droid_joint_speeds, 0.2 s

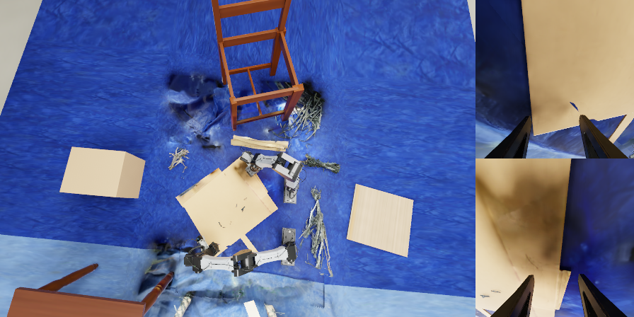R joints -25 106 45 -31 -9 22, 245 -264 34, 4 15 -99, -73 -67 -14, 56. L joints 10 157 134 -79 5 56, 457 244 28, -19 -13 -97, -69 -69 23, 62. Camera 331 -47 1403, 2 -21 -98, -100 -9 0

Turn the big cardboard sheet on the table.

[0.01, 0.14, -0.03, 0.19, 0.00, 0.00, 0.38, 0.01, 0.09, 0.00, 0.07, 0.01, 0.03, 0.32]
